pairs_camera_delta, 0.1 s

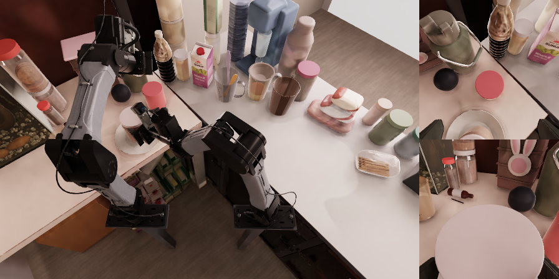R -260 -65 881, -79 -34 52, 57 -71 41, 92. L -240 -245 783, 3 -23 97, 100 2 -3, 91. Camera 849, -1 -51 -86

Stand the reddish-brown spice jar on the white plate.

R: position x=-2 y=+5 z=+4 rotation rx=-0.3 ry=+0.1 rz=+0.0 grip=-40 | L: position x=+0 y=+0 z=+0 grip=+1
